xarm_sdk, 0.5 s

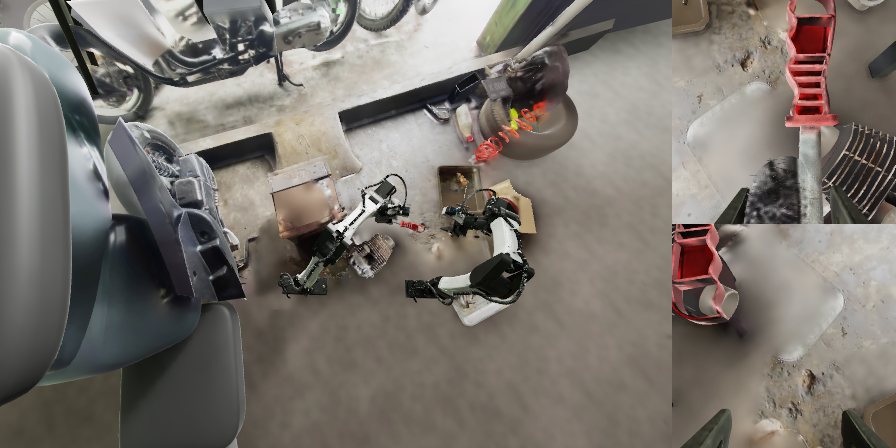R 302 -345 332, 22 51 -83, 92 -40 -1, 65. L 321 -105 313, -17 -61 -78, -98 20 6, 50. Camera 73 141 1244, 22 1 -98, 3 -100 -1
right.set_servo_cartesian([302.4, -344.9, 332.4, -179.6, -33.5, 66.0])
right.set_gripper_position(589)
left.set_servo_cartesian([320.5, -105.4, 312.5, 175.6, -38.9, -98.5])
left.set_gripper_position(454)

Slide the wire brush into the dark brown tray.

right.set_servo_cartesian([274.6, -283.7, 372.1, -180.1, -36.5, 75.0])
right.set_gripper_position(590)
left.set_gripper_position(75)
